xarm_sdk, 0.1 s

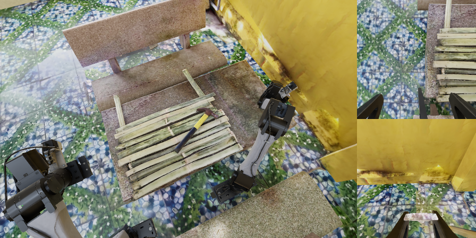R 302 -783 48, -4 -93 -36, -100 4 0, 33. L 276 306 304, 49 0 -87, 1 -100 1, 92. Camera 17 31 927, 41 -18 -89, -41 -91 0
right.set_servo_cartesian([301.7, -782.6, 47.6, 179.8, -69.2, -92.4])
right.set_gripper_position(307)
left.set_servo_cartesian([276.3, 305.9, 304.3, 179.3, -29.4, 1.0])
left.set_gripper_position(850)

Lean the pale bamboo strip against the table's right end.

right.set_servo_cartesian([304.2, -783.1, 37.4, 184.0, -68.8, -95.8])
right.set_gripper_position(0)
left.set_servo_cartesian([276.2, 305.8, 304.4, 179.3, -29.4, 1.0])
